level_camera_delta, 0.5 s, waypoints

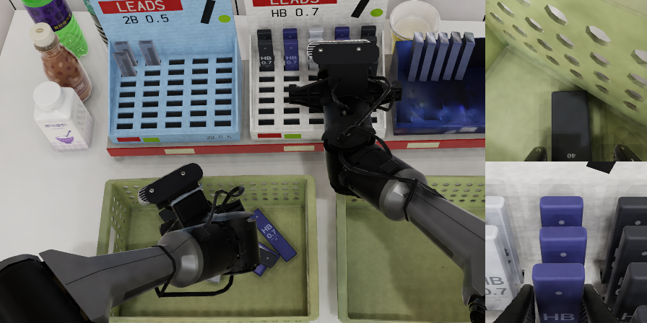R 62 757 525, 3 46 89, 100 0 -3, 19. L -175 857 334, -43 81 41, 82 15 56, 30. Camera 879, -9 89 45, 99 10 0

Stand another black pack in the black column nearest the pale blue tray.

R500500500500500500489 L499501499500500500499
